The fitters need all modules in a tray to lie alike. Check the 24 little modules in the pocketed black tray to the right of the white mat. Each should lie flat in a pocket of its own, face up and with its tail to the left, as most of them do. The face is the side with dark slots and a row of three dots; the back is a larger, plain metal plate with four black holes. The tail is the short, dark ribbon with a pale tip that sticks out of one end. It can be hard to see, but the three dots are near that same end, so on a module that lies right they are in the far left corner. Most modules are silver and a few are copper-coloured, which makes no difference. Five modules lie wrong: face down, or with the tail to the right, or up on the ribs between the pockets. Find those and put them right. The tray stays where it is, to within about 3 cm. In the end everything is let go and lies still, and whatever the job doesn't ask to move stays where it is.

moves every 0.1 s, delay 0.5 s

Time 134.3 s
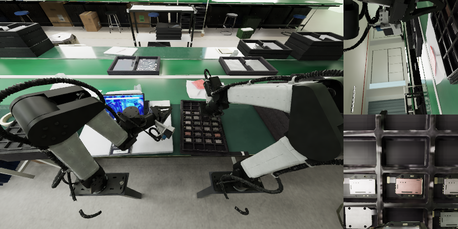C552 R550631351500593536600501496028 L503608341581502559493599507022

hold
R501503498499500500500
R502506497498501500500
R503507496
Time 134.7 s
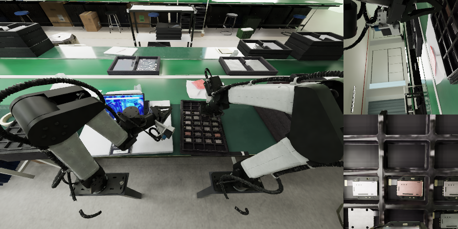C552 R550630352499593538600502496028 L503608341581502559493599507022

R502508497497501499500
R502510498496501499500
R502509498496501499500
R502512498495501498500
R502515497494501498500
R502516497494501498500
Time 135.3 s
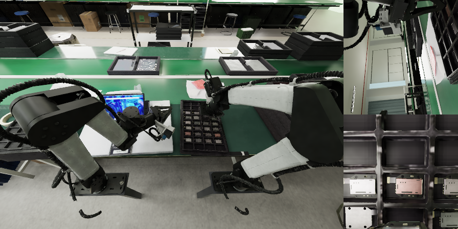C552 R551631351500593537600502496028 L503608341581502559493599507022

R502516497494501498500
R502516497494501498500
R502515497494501498500
R502515496494501498500
R503515496494501498500
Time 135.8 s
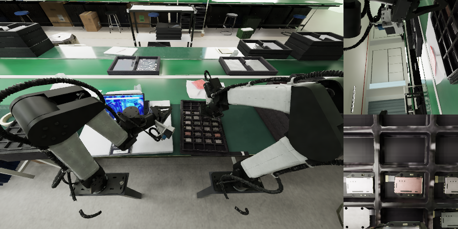C552 R551633351500594535600501496028 L503608341581502559493599507022

R502515496494501498500
R502516496494501498500
R503515496494501498500
R503515496494501498500
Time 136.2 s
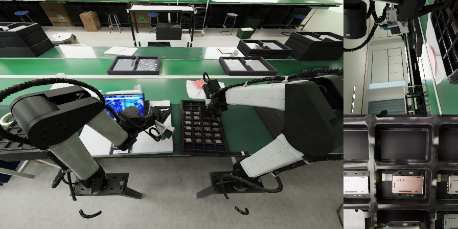C552 R551635350501595532600500496028 L503608341581502559493599507022

R503515495494501498500
R503514495494501498500
R503514494494501498500
R503514494494501498500
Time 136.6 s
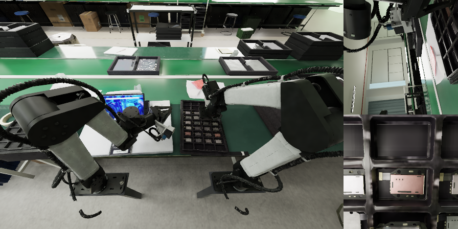C552 R551637350502595530600499496028 L503608341581502559493599507022

R500500500500500500500
hold
hold
hold
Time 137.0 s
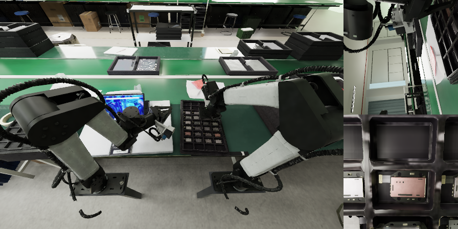C552 R551638350502595530600499496028 L503608341581502559493599507022

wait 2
R500503499499500500514
R500505499499500500505
R500501499501500500500
R500498499502500501500
R500492499504500501500
R500486499505500502500
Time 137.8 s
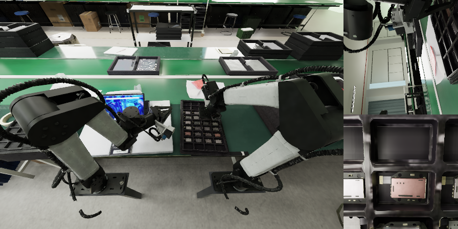C552 R551637350502595531600499496030 L503608341581502559493599507022

R497480501502500502500
R495477503499500501500
R484478506488500502500
R474476509479500503500
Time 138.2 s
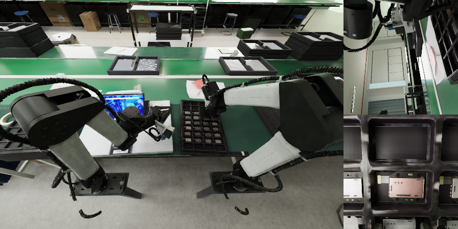C552 R551637350502595532600500496033 L503608341581502559493599507022

R468487506474500504500
R468503493470500503500
R479514478473500502500
R487515475480501501500
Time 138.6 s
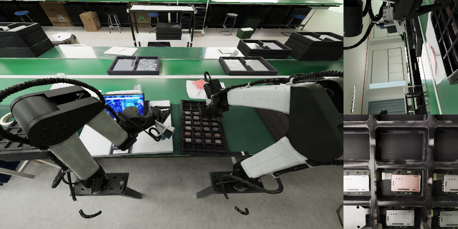C552 R551632351501594535600501496033 L503608341581502559493599507022

R491512477486501501500
R491510483490501501500
R491510487491501501500
R493511488492501500500
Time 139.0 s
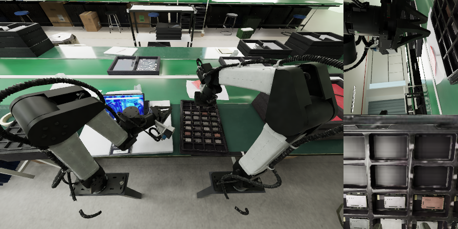C552 R542625360497597523600503496033 L503608341581502559493599507022

R494511488492501500500
R495511489492500500500
R496511489492500500500
R496511489492500500500
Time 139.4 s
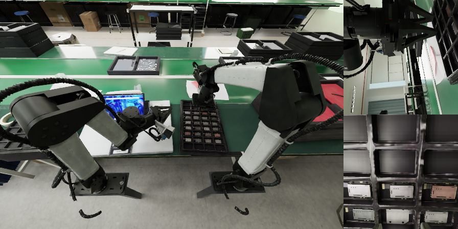C552 R540627356497599515600504496033 L503608341581502559493599507022

R496511489492500500500
R496511489492500500500
R496511489492500500500
R497509490493501500500
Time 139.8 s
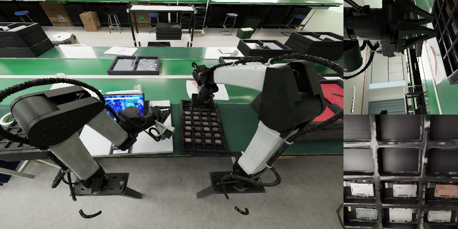C552 R539627356497599515600504496033 L503608341581502559493599507022

R498504493495501500500
R499500497
R499498499
R499498500
R499498501
R499498501
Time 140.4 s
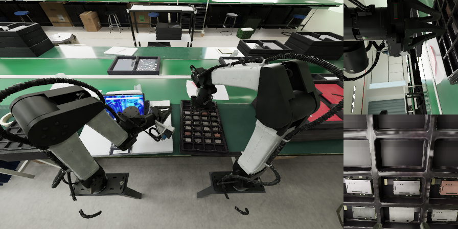C552 R539630354497600509600503495033 L503608341581502559493599507022

R499498501
R499498501
R499498501
R499498501
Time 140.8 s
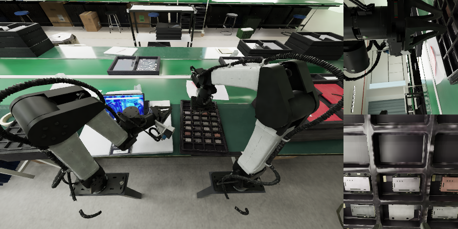C552 R539630353497600508600503495033 L503608341581502559493599507022

R499498501
R499498501
R499498502
R499498502
R499499502
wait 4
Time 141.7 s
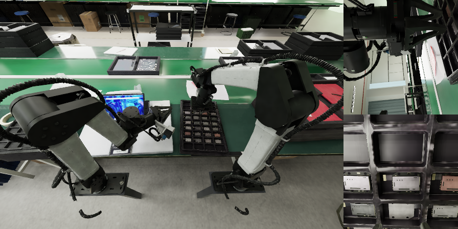C552 R539630353497600508600503495033 L503608341581502559493599507022

R499501499
R498504497498499499500
R498506495
R499509495497499499500
R501509496497500499500
R502509496497500499500
R502510496497500499500
R503510496496500498500
R503509496497500499500
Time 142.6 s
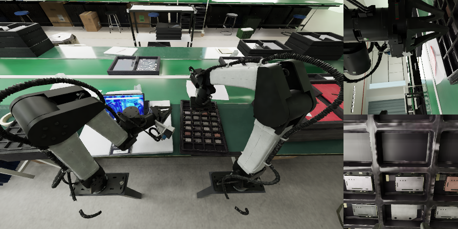C552 R538630353498600507600503495033 L503608341581502559493599507022

R503509496497500499500
R502508496497500499500
R502508496497500499500
R503510496496500498500
